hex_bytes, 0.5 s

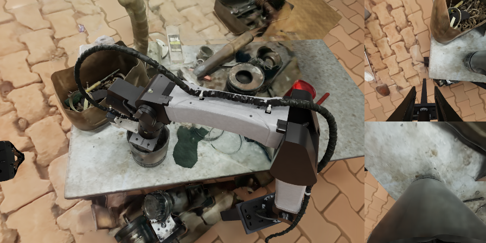R -39 532 222, -13 99 5, 34 0 94, 16. L -295 409 115, -9 91 40, 97 0 23, 36. Camera 623, 11 87 48, 99 -13 0

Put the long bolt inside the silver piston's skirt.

8278374AC7D58108F5D3F8008008008008008009B9
